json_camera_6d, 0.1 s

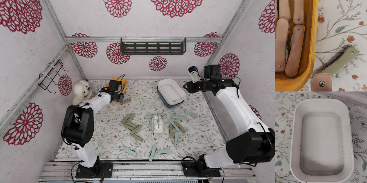R 320 -36 711, -26 -4 97, 93 -28 24, 35. L -141 45 860, 11 11 99, 97 21 -13, 21. Camera 792, 1 -64 -77
{"right": {"position": [0.320, -0.036, 0.711], "rotation": [-0.256, -0.960, -0.111, 0.932, -0.276, 0.237], "gripper": 0.035}, "left": {"position": [-0.141, 0.045, 0.860], "rotation": [0.222, -0.972, 0.080, 0.969, 0.211, -0.132], "gripper": 0.021}}

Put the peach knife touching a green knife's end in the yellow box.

{"right": {"position": [0.320, -0.036, 0.711], "rotation": [-0.255, -0.960, -0.111, 0.932, -0.275, 0.236], "gripper": 0.035}, "left": {"position": [-0.164, -0.011, 0.894], "rotation": [0.272, -0.962, 0.037, 0.951, 0.263, -0.162], "gripper": 0.000}}
